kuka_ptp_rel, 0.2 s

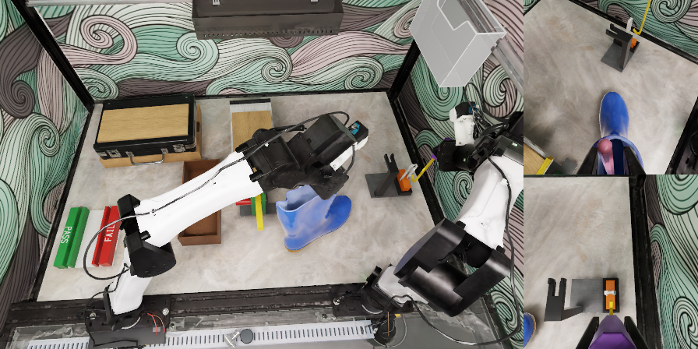R joints -45 77 72 -50 -29 -35, 298 -481 236, 70 1 -72, 0 -100 -1, 20. L joints -70 121 135 -62 -8 -7, 218 -193 289, 36 -57 -74, -85 -53 -1, 20. Camera -124 -23 853, 52 -2 -85, -5 -100 -1

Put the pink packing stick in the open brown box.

R: PTP_REL {A1 0.07, A2 -0.08, A3 -0.10, A4 0.18, A5 0.28, A6 0.30}
R: GRIP(0.0)
L: PTP_REL {A1 -0.27, A2 -0.11, A3 -0.77, A4 0.58, A5 -0.19, A6 -0.20}
L: GRIP(20.6)
